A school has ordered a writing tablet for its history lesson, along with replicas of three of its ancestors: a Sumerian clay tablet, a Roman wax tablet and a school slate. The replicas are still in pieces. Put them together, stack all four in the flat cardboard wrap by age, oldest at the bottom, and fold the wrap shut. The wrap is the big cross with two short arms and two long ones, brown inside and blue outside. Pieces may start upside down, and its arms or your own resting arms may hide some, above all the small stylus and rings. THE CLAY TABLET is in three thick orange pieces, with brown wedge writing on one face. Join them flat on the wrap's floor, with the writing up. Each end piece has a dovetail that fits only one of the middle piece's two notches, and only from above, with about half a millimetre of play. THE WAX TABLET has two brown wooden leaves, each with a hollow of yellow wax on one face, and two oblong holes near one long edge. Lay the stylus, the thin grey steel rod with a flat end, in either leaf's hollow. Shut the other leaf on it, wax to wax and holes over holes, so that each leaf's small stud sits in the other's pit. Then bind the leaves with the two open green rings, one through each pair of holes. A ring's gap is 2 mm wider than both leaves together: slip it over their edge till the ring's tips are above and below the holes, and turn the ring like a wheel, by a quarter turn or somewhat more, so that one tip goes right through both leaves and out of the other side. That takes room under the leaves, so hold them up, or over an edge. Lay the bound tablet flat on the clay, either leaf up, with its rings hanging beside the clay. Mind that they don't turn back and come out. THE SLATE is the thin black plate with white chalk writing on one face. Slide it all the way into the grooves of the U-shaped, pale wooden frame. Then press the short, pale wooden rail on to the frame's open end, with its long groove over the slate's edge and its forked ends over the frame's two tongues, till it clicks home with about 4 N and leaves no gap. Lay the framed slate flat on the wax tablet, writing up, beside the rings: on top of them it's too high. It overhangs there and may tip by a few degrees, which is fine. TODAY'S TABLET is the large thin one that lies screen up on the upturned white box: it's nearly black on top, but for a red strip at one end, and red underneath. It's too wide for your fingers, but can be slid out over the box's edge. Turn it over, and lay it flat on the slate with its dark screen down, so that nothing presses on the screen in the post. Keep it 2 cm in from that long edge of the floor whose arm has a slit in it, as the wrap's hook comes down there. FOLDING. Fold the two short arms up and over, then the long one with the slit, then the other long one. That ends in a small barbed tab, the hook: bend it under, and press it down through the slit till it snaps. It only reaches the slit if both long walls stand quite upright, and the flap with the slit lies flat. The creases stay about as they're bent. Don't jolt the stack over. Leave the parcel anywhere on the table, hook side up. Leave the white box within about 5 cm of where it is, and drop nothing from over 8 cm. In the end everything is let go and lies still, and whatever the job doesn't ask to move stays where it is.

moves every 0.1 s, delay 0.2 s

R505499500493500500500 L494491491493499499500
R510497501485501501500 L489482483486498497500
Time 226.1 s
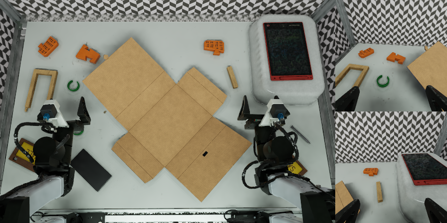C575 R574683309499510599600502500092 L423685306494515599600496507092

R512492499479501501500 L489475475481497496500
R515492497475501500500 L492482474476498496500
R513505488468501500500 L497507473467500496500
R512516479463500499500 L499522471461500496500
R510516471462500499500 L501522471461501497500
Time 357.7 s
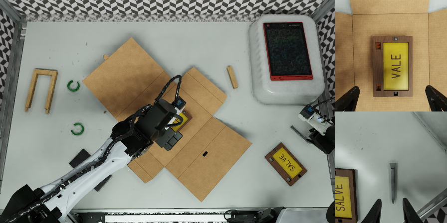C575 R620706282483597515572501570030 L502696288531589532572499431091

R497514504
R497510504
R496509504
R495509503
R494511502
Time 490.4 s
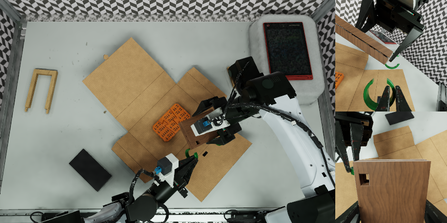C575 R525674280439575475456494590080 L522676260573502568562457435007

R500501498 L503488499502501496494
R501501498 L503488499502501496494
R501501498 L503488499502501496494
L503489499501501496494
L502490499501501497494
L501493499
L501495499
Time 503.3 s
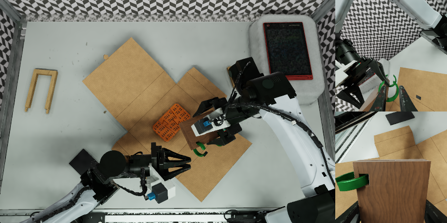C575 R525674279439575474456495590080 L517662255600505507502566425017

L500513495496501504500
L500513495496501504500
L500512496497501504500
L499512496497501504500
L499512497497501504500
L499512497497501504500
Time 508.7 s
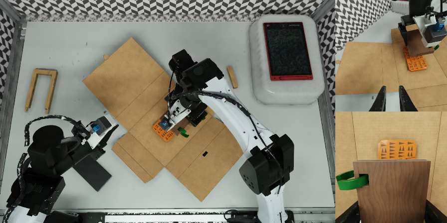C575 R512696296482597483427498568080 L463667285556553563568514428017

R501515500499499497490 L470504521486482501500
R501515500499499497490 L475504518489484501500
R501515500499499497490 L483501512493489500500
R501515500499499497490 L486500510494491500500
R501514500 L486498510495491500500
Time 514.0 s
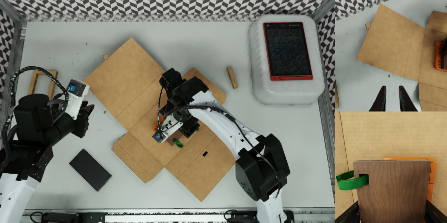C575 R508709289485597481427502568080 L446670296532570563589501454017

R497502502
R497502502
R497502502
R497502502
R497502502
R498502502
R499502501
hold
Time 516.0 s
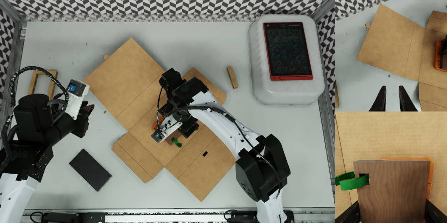C575 R507709290483597483428499569091 L446670296532570563589501454017

R503501497
R503501497
R503500497
R503500497
R504500497
R504501497
R503500497
R504500497
R504500497
R504500497
R504500497
R504501497
R503500497
R503500497
R503500497
R505493499 L489502509496497502513
R507484501 L478504519493494503513
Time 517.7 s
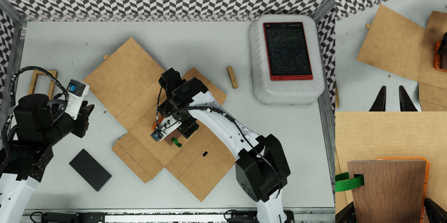C575 R507709290483597484428498569091 L446670297532570563589501454017

R509477502 L468507526490491505508
R508479503 L476511515491494504500
R508475502 L476514509489495505513
R510471503 L473516509488495505513
R511464506 L465516515487494506507
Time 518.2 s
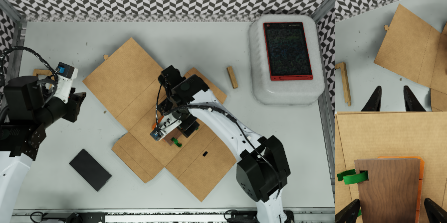C575 R507705290483597483428500569091 L437670306524575562593500463036

R511472504 L474516508488496504500
R512483500497500498500 L475519504487496504513
R511493496496500498500 L473520503487496504513
R509495497497499498500 L465521508486495504507
R507495500 L473520503488496503500
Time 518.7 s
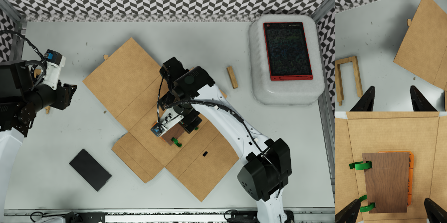C575 R508698292483597483428499569091 L425673314516582555596501471055

R506495501 L474522500487497503512
R506495501 L473522498486497502512
R506494502 L466524502486496502507
R506494502 L474522498487496502500
R506494502 L475525493486497502512
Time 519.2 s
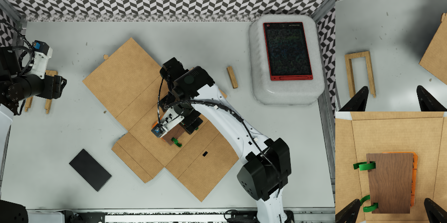C575 R508698291484597483428500569091 L412678320509587548598501479067

R505494502 L474524493486497501512
R505494502 L467527496485496501506
R505495502 L474524493487497500500
R505497500 L476527489486498500511
R504497501 L480526487487498500511
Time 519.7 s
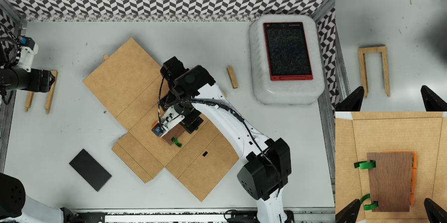C575 R508697291484597482428500569091 L398685323504592539599501488079

R504497501 L478525490487498500506
R504497501 L479526489487498499500
R504497501 L485522488489499499500
R504497501 L494521488491501499500
R504497501 L500520489492501498500
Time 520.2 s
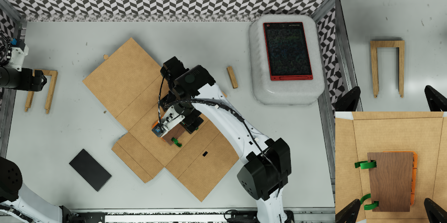C575 R508697291484597482428501569091 L389691323501595531600501492089

R503497501 L502521491492502498500
R502498500 L502523492493501498500
L501522493493501499500
L500519493494501499500
L500520493494501499500
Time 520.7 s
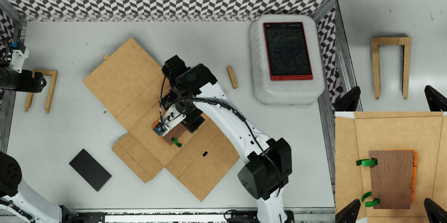C575 R509696292484597482428501569091 L388695322502596528600500492089

L501519493495501499500
L501517493495501499500
L502514492495501499500
L502515490494501498500
L503515489494501498500
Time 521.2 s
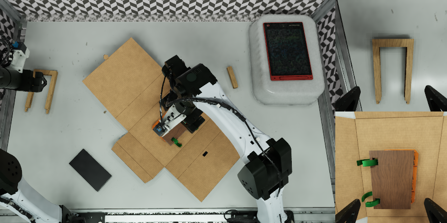C575 R509696292484597482427501569091 L387696323501596529600501493089

L503515489494501498500
L503515490494501498500
L504515490494501498500
L504515490494501498500
L504515489494501498500
L504515489494501498500
L504515489494501498500
L504515489494501498500
L504515489494501498500
L504514490494501498500
L503511491495501499500
L502506493496501499500
L502503495
L502502495
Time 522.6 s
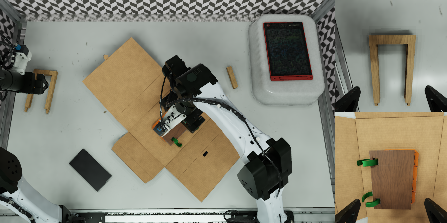C575 R509696292484597482427501569091 L387700322502597525600500492089

L501501496
L501501496
L501501496
L501501497
L501501497
L501501497
L501500497
L501500497
L501499497
L500499498
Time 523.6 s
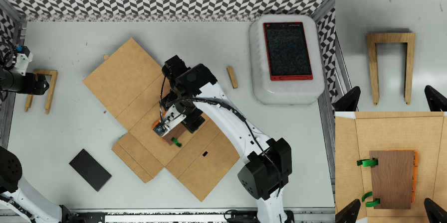C575 R509696292484597482427501569091 L388700321503597524600499492089

hold
hold
hold
hold
hold
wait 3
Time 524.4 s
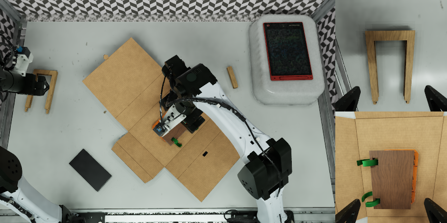C575 R509696292484597482427501569091 L388700320503597523600499492089

L500498501
L500498502
L500505504
L501510506
L501513507
L501511507
L501509507
L501509506
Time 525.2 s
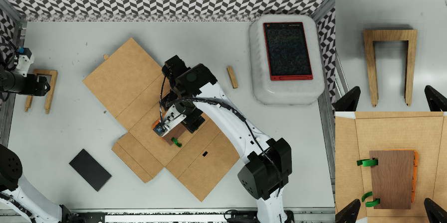C575 R509696292484597482427501569091 L388703321504598522600498492089

L501511506
L501512505
L502513505
L502512504
L502510502
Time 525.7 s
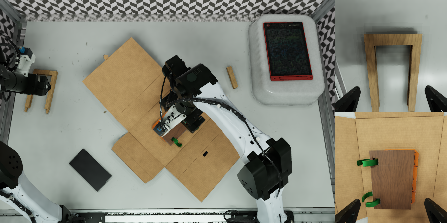C575 R509696292484597482427501569091 L387705323503597523600499492089

L503507501
L503506500
L503506500
L503506500
L503506500
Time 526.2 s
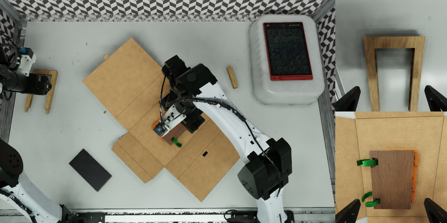C575 R509696292484597482427501569091 L387706323503597523600499492089

L503506499
L503506500
L503506500
L503506499
L503506500
L503506500
L503506500
L503506499
L503506500
L503505499
L503503500
L503503500
L503503500
L503503500
L503504500
L503503500
L503503500
L503503500
L503503500
L503503500
L503503500
L503502500
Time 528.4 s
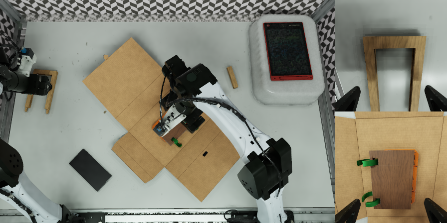C575 R509696292484597482427501569091 L387707323503597523600499492089

L502501500
hold
hold
L501504502
L501507503
L501509503
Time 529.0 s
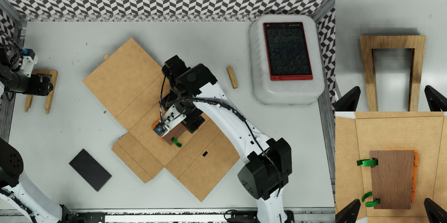C575 R509696292484597482427501569091 L387708323503597523600499492089

L501511503
L501511502
L501510503
L501508503
L500506502
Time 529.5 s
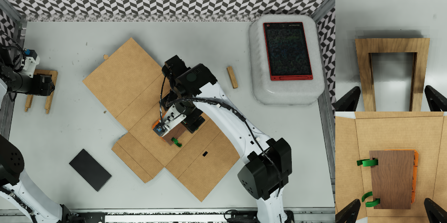C575 R509696292484597482427501569091 L388711324503597523600499492089

L500503501
L500502501
hold
hold
hold
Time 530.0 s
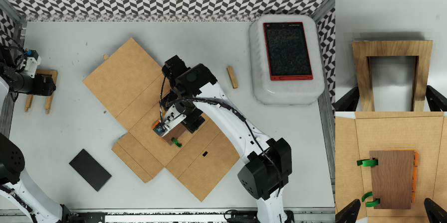C575 R509696292484597482427501569091 L388712324503597523600499492089

L500501500501500500480
L500501500501500500480
L500500500501500500486
L500500500501500500486
L500500500501500500486
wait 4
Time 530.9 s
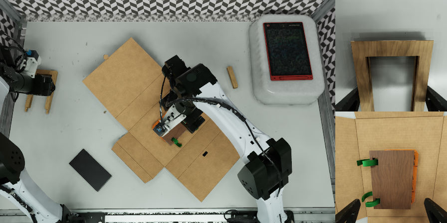C575 R509696292484597482427501569091 L388713324503597523600499492084

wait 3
L500490500
L500479500
L500463496499504501490
L499448493499508501490
L499451488499515502490
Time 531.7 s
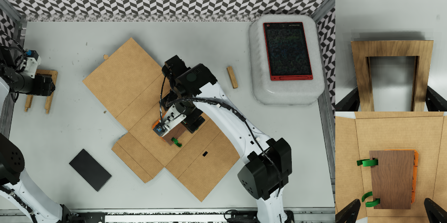C575 R509696292484597482427501569091 L388712324503597523600499492084

L501460482499521503490
L504471477498526502490
L504478475497528502490
L505483473497530501490
L507485473498530500490
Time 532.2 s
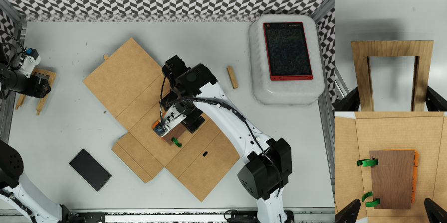C575 R509696292484597482427501569091 L388704320505598519595501470084

L507483474499531499490
L507481476500531499490
L507481476501531498490
L509482475501531498490
L509483475501531497490
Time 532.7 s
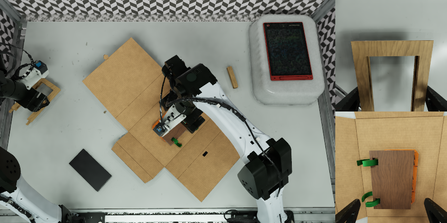C575 R509696292484597482427501569091 L389705311509599511580499439084

L510482475502531497490
L510482475502531496490
L511483474502531495490
L511482475502531495490
L512483474502531494490
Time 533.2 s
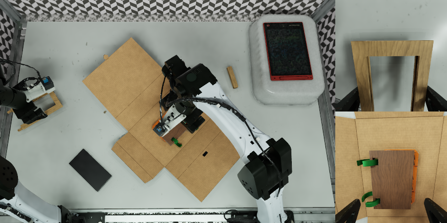C575 R509696292484597482427501569091 L391706302514599506554498416084

L513484474502531494490
L513485474503530493490
L511484480502522494490
L509488485502516495490
L508491489502511495490
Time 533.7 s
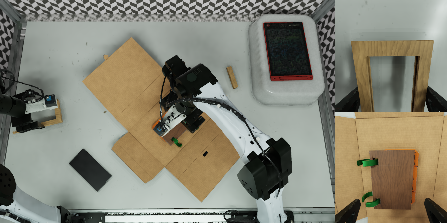C575 R509696292484597482427501569091 L394706295520598502523497403084

L508494490502508495490
L506493493502506496490
L504492496503505497490
L504492497503505497490
L504493497503505497490
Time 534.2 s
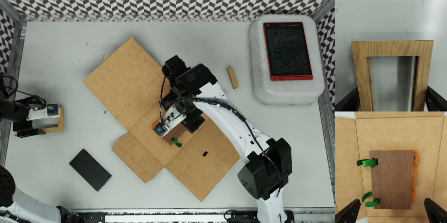C575 R509696292484597482427501569091 L395709292522598499513496401084

L504492497503504497490
L504489498503503497490
L503487499502502497490
L503485499502501497490
L503485499502501497490
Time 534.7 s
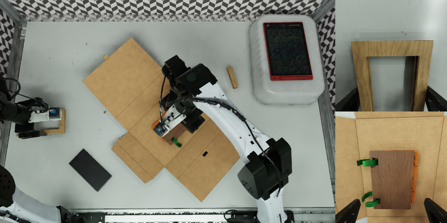C575 R509696292484597482427501569091 L396712291522598499509497400084

L503485499502501497490
L503485499502501497490
L503485499502500497490
L503485498501500497490
L503485498501500497490
L503485498501500496490
L503485498501500496490
L504485498501500496490
L504485498501501497490
L504485498501501497490
L504485498501501497490
L504490498501501497490
L504493498501501497490
L504496498501500497490
L503499498
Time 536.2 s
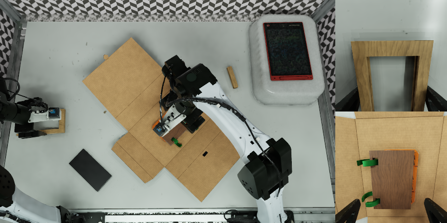C575 R509696292484597482427501569091 L395712291522598500509498400083

L503498498
L502499499
L502502499
L502503499
L502503499
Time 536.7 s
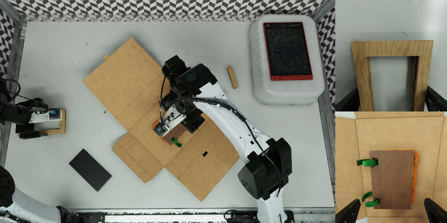C575 R509696292484597482427501569091 L396713291523597501509499400083

L502503499
L502503499
L501503499
L501503499
L502503499
L502503499
L502503499
L501503499
L502503499
L502503499
L502503499
L501503499
L501503499499500499514
L502503499499500499509
L502503499499501499507
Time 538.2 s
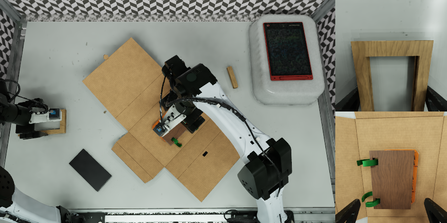C575 R509696292484597482427501569091 L396713291523597501509499400084

L502501498
L501500497
L502500497
L502500497
L502500497
L501500497
L502500497
L502500497
L502500497
L501500497
L501500497
L502500497
L502500497
L502500497
L502500497
L502500497
L499488497
L496476497
L497460493499495500500
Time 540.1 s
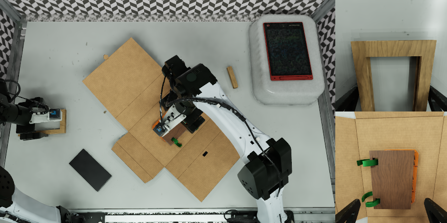C575 R509696292484597482427501569091 L396713291524597501508499400091

L499449489500489502500
L509452480501482503500
L516454478502477505500
L522467474502473506500
L524480473500471505500
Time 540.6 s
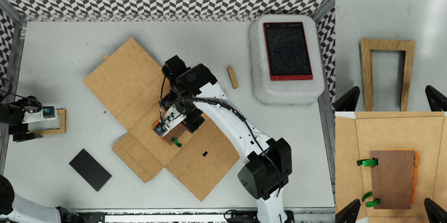C575 R509696292484597482427501569091 L397700287522597504520499402091

L524489476500470506500
L520492480502469507500
L518494484504468508500
L516495485505467508500
L516498487506467508500
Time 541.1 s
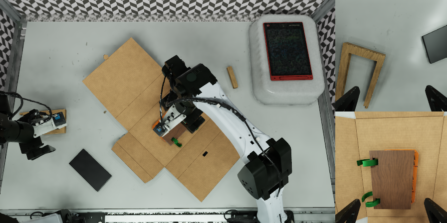C575 R509696292484597482427501569091 L410696274517598506549496413091

L515500488506467508500
L515502490507466508500
L514503492507466507500
L514504493508465507500
L513504495509465507500
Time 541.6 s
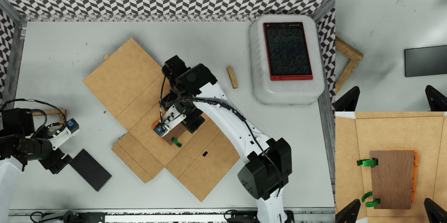C575 R509696292484597482427501569091 L420699265508599510574501433091

L513504496509464507500
L513503498510464507500
L513501500511463506500
L513500501512463506500
L513497502513462506500
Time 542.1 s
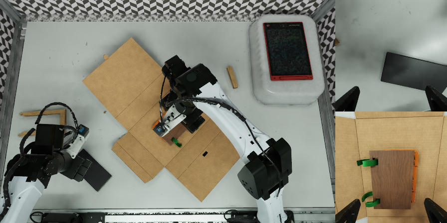C575 R509696292484597482427501569091 L430703258497599511591507460091

L513495502514462506500
L512493501515462505500
L510493499516462504500
L507492497516463504500
L505491495516463503500
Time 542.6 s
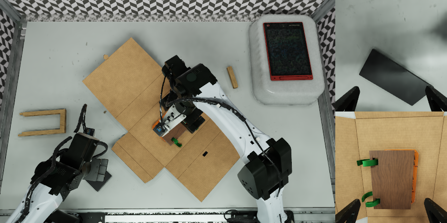C575 R509696292484597482427501569091 L440703256487598517599514493091

L503490495516463503500
L502488495516464502500
L500486496517465501500
L500483497519465500500
L499482498520466499500
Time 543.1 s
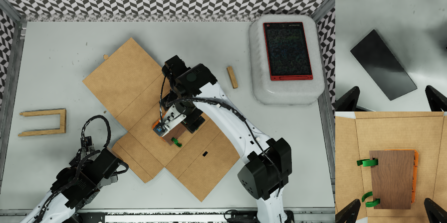C575 R509696292484597482427501569091 L445702250477595519594517529091

L497482497520466499500
L494484497519467499500
L492485498519468498500
L490491503517475499500
L490495507514482499500
